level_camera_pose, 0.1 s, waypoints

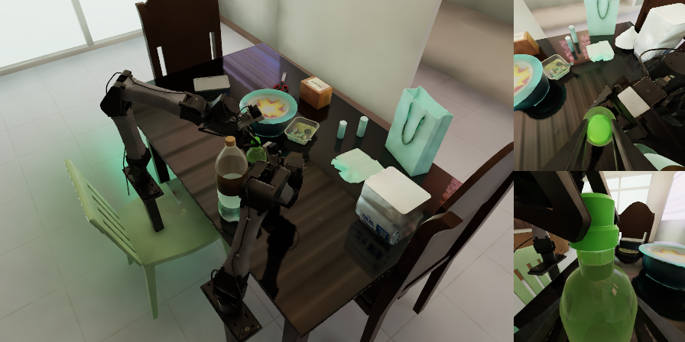R -2 903 928, -72 0 70, 70 1 72, 73. L -6 814 926, 76 62 19, 24 0 -97, 32. Camera 1038, 0 72 69, 100 0 0
R500726482428500570570501572073 L498703482576562519524500403032

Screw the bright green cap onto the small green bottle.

R500727482430501571571503570050 L495712482569570519523504403015
